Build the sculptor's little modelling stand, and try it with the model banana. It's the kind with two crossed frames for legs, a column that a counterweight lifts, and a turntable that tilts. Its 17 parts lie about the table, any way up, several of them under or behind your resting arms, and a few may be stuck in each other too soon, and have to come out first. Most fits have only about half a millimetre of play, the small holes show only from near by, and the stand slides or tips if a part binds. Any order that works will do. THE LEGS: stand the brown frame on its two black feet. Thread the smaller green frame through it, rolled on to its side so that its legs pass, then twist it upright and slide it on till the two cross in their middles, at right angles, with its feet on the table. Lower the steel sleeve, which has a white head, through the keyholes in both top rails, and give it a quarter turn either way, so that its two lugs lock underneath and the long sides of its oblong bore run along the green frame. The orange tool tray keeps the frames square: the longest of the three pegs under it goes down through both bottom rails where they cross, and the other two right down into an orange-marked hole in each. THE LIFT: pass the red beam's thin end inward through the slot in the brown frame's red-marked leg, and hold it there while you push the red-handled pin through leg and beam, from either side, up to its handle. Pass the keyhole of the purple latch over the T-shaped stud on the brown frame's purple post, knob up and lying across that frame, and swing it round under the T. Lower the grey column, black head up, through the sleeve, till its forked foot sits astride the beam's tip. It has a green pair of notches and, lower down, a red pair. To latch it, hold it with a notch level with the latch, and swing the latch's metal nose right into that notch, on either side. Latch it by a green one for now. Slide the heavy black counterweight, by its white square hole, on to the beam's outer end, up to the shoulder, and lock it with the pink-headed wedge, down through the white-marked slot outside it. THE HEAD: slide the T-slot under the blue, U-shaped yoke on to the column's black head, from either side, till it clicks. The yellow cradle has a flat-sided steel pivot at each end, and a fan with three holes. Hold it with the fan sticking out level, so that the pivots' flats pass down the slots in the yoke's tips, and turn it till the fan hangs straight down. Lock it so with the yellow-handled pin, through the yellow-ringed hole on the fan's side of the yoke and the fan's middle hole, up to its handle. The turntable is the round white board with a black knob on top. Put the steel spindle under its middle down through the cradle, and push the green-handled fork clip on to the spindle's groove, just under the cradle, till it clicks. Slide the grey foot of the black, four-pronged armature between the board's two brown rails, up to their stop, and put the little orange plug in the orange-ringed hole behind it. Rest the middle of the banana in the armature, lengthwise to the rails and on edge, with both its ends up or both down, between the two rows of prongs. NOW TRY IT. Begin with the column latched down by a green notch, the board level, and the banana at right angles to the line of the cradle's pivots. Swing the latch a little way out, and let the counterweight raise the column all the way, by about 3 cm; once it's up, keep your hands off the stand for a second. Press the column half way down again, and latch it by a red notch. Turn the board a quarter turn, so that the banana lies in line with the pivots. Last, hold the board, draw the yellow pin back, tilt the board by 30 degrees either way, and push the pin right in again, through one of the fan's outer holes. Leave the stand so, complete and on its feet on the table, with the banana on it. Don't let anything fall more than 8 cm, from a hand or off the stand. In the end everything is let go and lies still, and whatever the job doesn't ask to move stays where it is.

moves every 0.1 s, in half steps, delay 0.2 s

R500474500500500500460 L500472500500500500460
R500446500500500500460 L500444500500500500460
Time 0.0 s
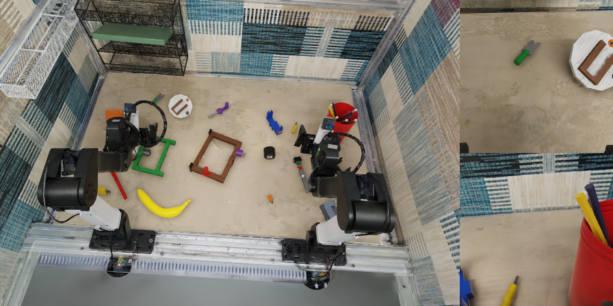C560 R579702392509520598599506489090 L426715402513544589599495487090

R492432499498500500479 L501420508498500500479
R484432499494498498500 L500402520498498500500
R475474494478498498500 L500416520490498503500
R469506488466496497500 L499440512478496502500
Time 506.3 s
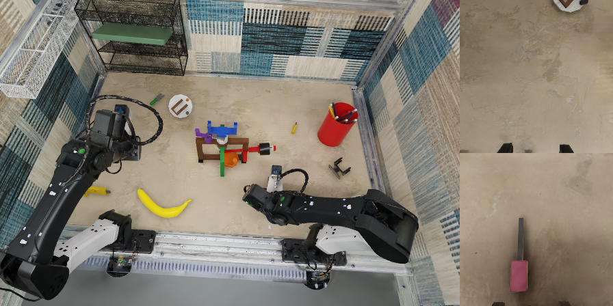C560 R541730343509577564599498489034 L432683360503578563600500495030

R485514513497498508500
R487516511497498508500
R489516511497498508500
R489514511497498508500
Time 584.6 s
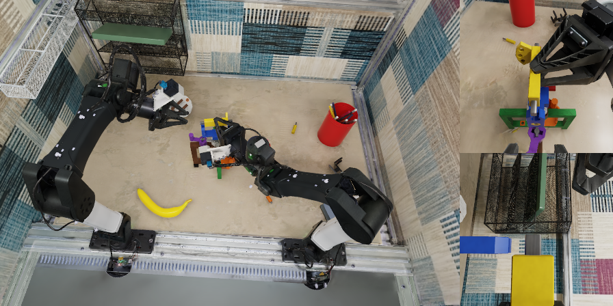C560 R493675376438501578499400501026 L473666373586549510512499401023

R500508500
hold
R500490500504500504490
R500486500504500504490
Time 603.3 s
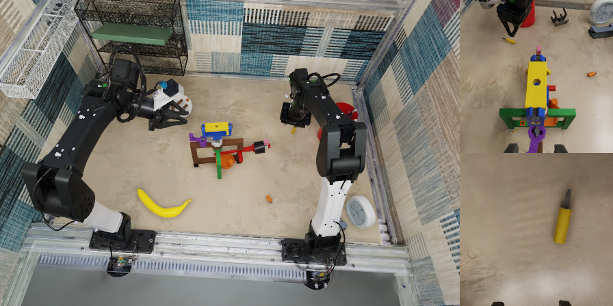C560 R561716404500598522597505477035 L473666373586549510512499401023

R539520511505520490500
R537522509505520490500
R537522509505518488500
R533516509503516488500
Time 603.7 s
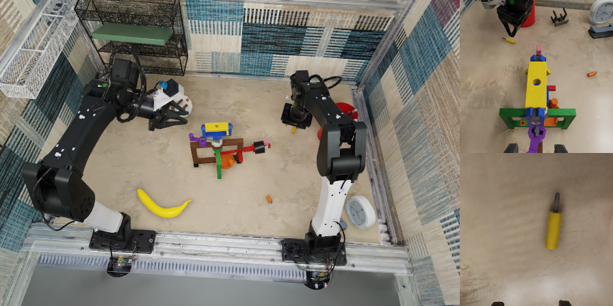C560 R563718405502597523596504471035 L473666373586549510512499401023

R529512508503512488500
R527506508503510490500
R525502508505510490500
R525502508505508490500
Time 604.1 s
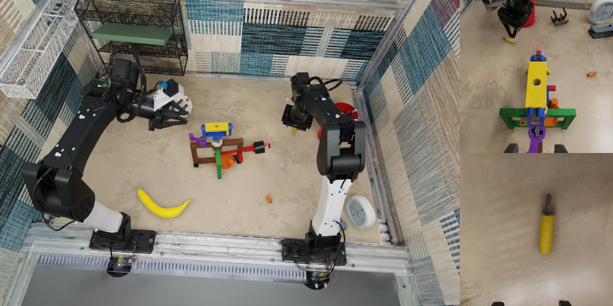C560 R564720405504597522594504467035 L473666373586549510512499401023

R523502508505508490500
R520502504503506492500
R514502503502504494500
R508502501
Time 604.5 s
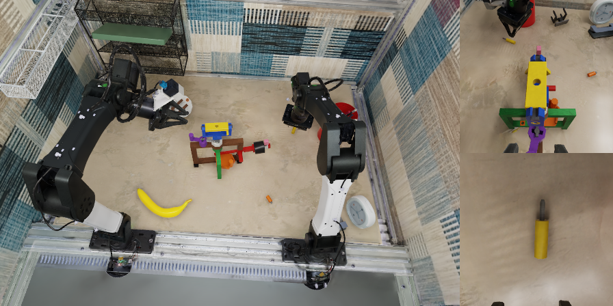C560 R566720406506597524594502465035 L473666373586549510512499401023

hold
hold
hold
hold
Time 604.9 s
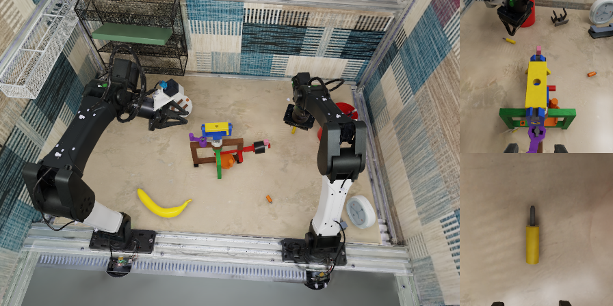C560 R568720406509597524593500464035 L473666373586549510512499401023

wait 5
R500526504
R503546510
R503548512
R503544516
R502530520
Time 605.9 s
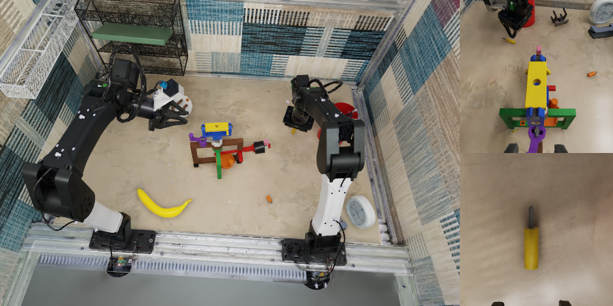C560 R568724406510597523593499464035 L473666373586549510512499401023

R502524522508498501500
R501522518506498500500
R501516514
R501512514
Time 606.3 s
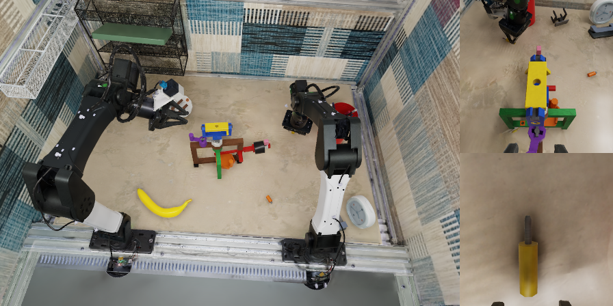C560 R569731407510597523593499463035 L473666373586549510512499401023

R501512512
R501514510
R503518510
R503514508
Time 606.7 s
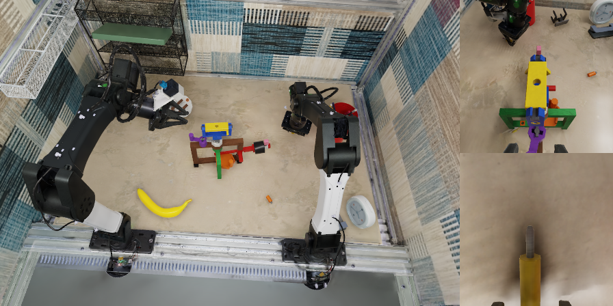C560 R569733409510597524593500463035 L473666373586549510512499401023

R503508508
R502500506
R500502506
R502500506
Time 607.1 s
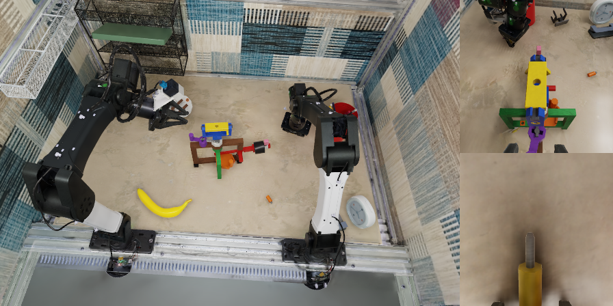C560 R569735409510597523593500463035 L473666373586549510512499401023

R502500506
R502500506
hold
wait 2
R500502498500500500465
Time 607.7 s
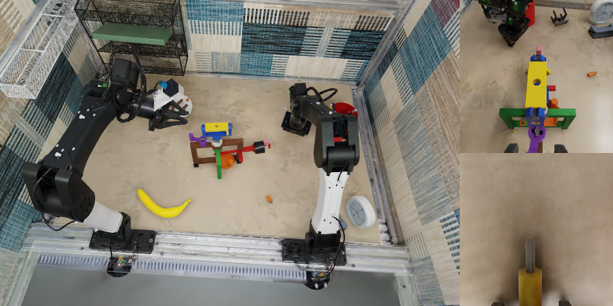C560 R569735410510596525593500464035 L473666373586549510512499401023

R500502498500500500465
R500502498498500500487
R500502498498500500489
R500500498498500500489
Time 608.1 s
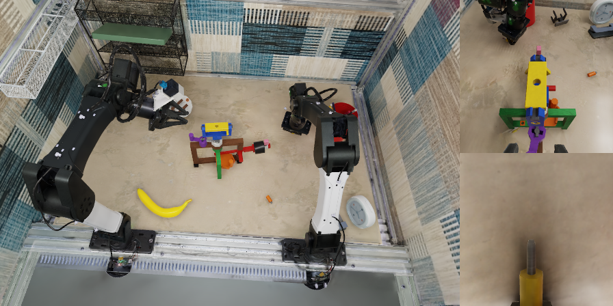C560 R569735410510596525593500464012 L473666373586549510512499401024

R500502498498500500489
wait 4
R500478496 L503510508513502493500
R500454496 L507518515527506488500
R486430495502488498490 L509522517537510483500
R470410502510474495490 L509510517548512478500
R458396501516462495490 L507498515556514475500
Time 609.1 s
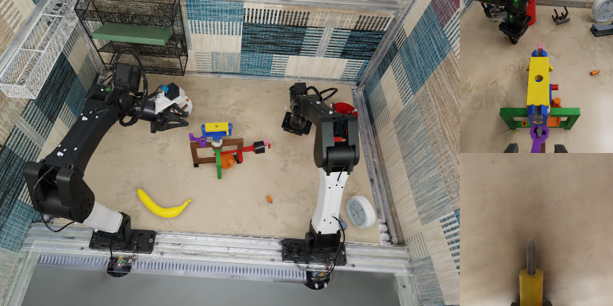C560 R569735409510597522593498464012 L473671373587548510511501401024

R446380502522452494490 L505494512560514475500
R440374501525446492490 L502490506562514475500
R439380495525444492490 L502492500562516477500
R443392485523446490490 L499492492562516477500
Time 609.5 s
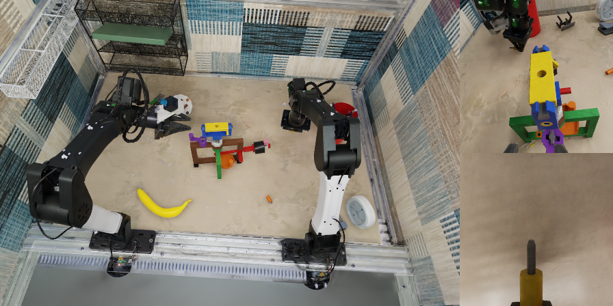C560 R565726407509597524598496480012 L474677375592538514507519402024

R446400478521446488490 L499492488565516479500
R446404474521446488490 L496494478565516481500
R446402474523446488490 L496492472565516481500
R447402470523446488490 L496484480551512486500
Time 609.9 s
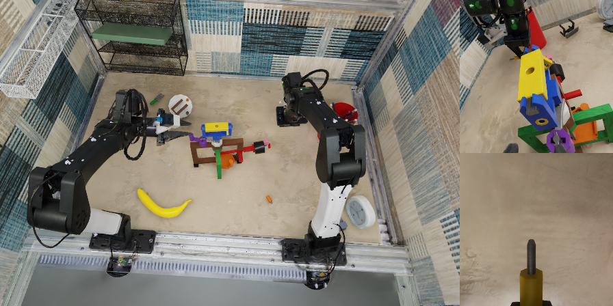C560 R557714405505594533600492506012 L474681373595526515503541409024

R449404468523446488490 L497476492537508489500
R451408464525446488490 L498470500526504494500
R451412462525446486490 L496478498516502495500
R451418462525446486490 L496486498510500497500
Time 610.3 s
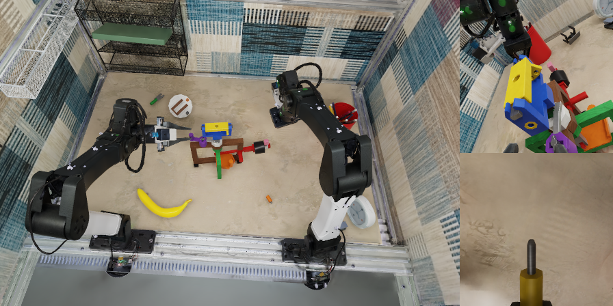C560 R550704400501591540594485531012 L475681370598517514501557418024

R451420464527446486490 L496488498508500497500
R455426461527448486490 L496492496
R457428461529448488490 L498498496
R455430467531448487490
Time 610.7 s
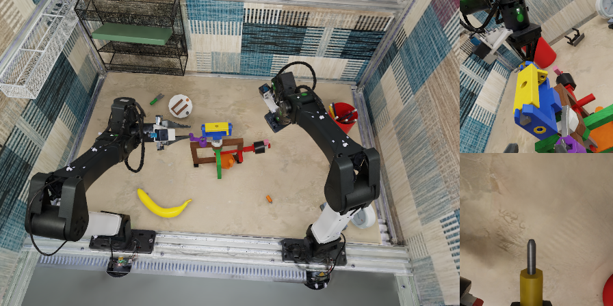C560 R543696393496589546581476553012 L474679370598515514502562421024

R455432469531448487490
R454438474533450487490
R454442476533450489490
R456448479533452489490
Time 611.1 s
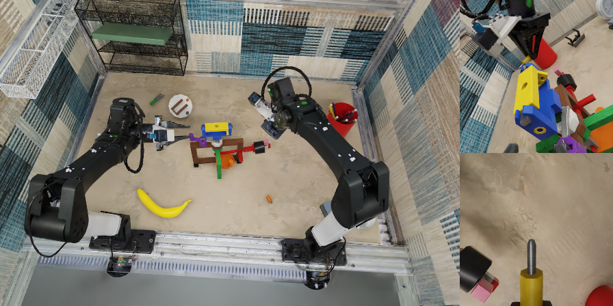C560 R538691386491586550563466570012 L474679370598515514502562422024

R457448483533454491490
R455452486535454491490
R455454488536456493490
R455456490536456493490
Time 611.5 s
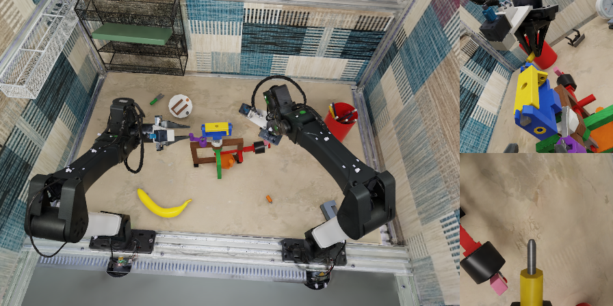C560 R533690382486583554542456579012 L474679370598515514502562422024

R453456492536456493490
R453458494536458495490
R455460494534460495490
R466458499530472502490
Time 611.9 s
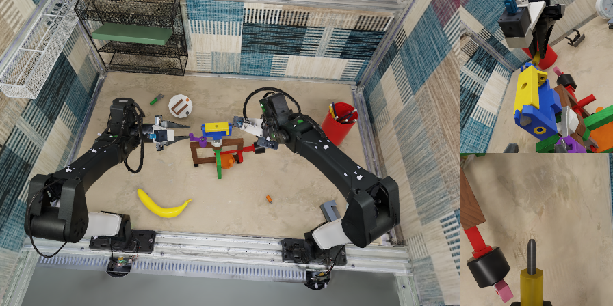C560 R529691379480580557521447582012 L474679370598515514502562422024

R466456499528474504490
R468456499528476504490
R466458497527478506490
R466460497527478506490
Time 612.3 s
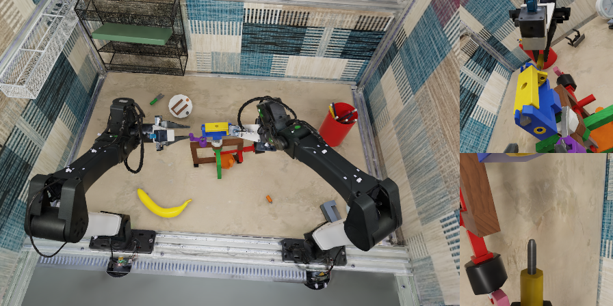C560 R526692378477577559506440580012 L474679370598515514502562422024

R466460497527476506490
R466460497525476506490
R470456498523482508490
R474454498519488511490
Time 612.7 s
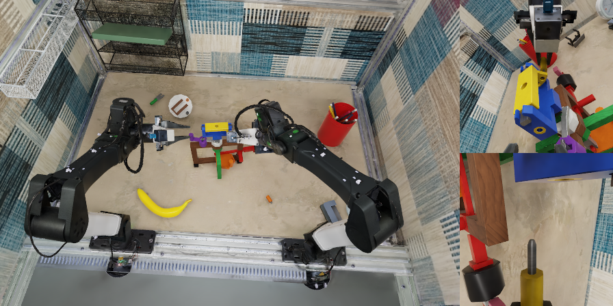C560 R524693377475575561497437577012 L474679370598515514502562422024

R476454498517490513490
R480454498515492513490
R480456498515494513490
R480456496515494513490
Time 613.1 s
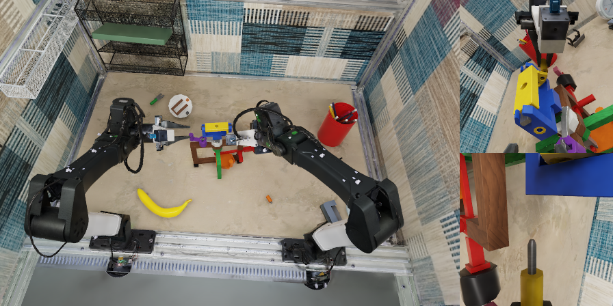C560 R523693377473574561492435575012 L474679370598515514502562422024

R484462497513496511490
R490476499507496507490
R494492502
R498502500
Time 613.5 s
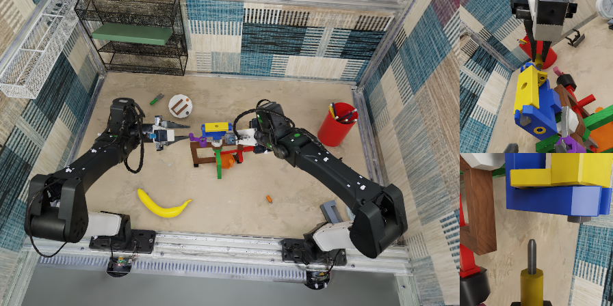C560 R521688377468569565494430571012 L474679370598515514502562422024

hold
hold
hold
R496502502498502500490
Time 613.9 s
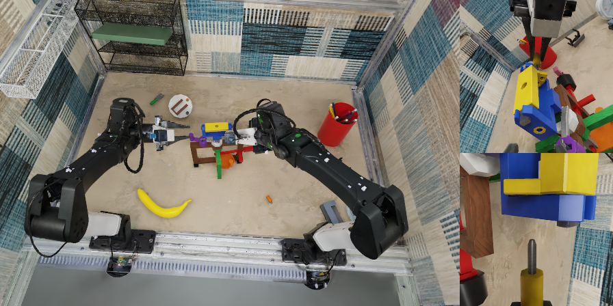C560 R520687377467568565494430571012 L474679370598515514502562422024

R490504501498504498490
R484504501496506498490
R484502503496506498490
R494496506498508498490
R502494506498508498490
R504496504498506498490
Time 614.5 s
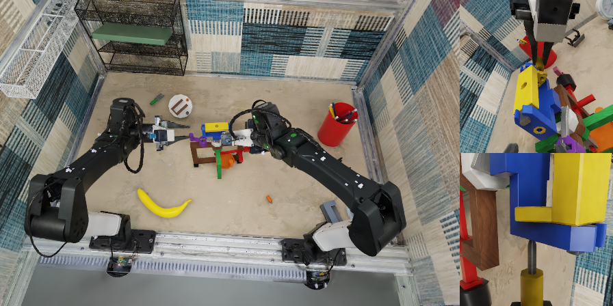C560 R517688376466569564493431572012 L474679370598515514502562422024

R504498504498506498490
R504500504498506498490
R502500504
R502500502
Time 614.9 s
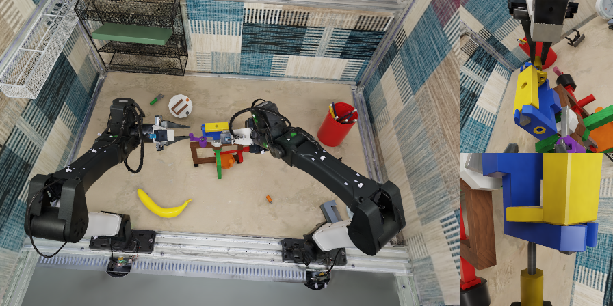C560 R518687377467569564494431572012 L474679370598515514502562422024

hold
hold
hold
hold
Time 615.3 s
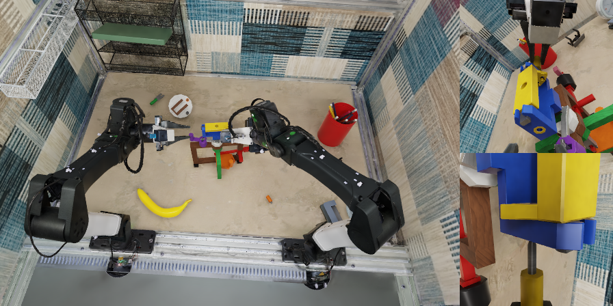C560 R518688377469570564495431573012 L474679370598515514502562422024

hold
R498498500502498500490
R498498502504498502490
R494498500
R490500501
R486500499
R484502499
R490502503
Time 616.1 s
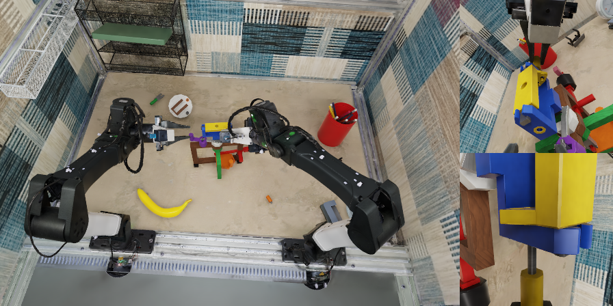C560 R517687377468570564495431572012 L474679370598515514502562422024

R494502504
R496500504
R496500502
R496500502
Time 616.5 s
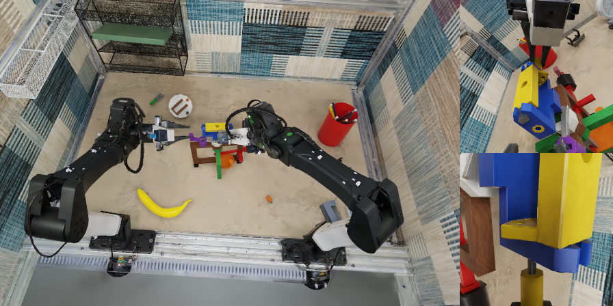C560 R516687377468569565495431572012 L474679370598515514502562422024

R496500502
hold
hold
hold
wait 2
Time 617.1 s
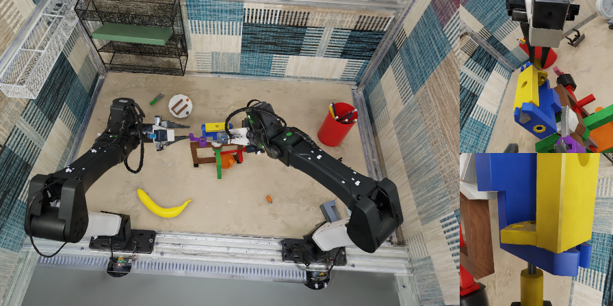C560 R515687377468569565495430571012 L474679370598515514502562422024

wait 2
R498502498
R494502496
R490504497500502502490
R488504497
R488504499
R488504499500502502490
R488504499498502504490
